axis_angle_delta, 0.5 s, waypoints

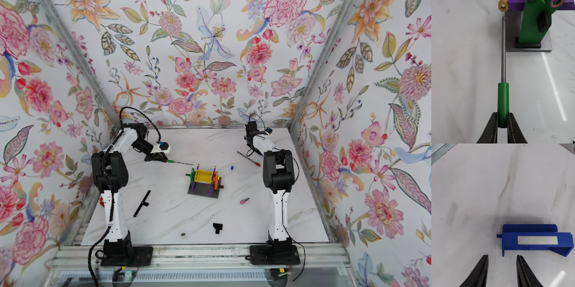R 532 -326 61, 40 -42 -82, -73 -68 -1, 33. L 424 203 108, -10 -65 -76, -99 17 -1, 12. Camera -120 -61 901, 64 0 -77, -1 -100 0

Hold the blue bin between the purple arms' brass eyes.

right position: 0.9 -1.0 -3.1; rotation: -0.29 0.51 0.81 0.9; gripper: 3.3
left position: 0.0 0.0 0.0; rotation: -0.12 -0.98 0.15 0.1; gripper: 0.0
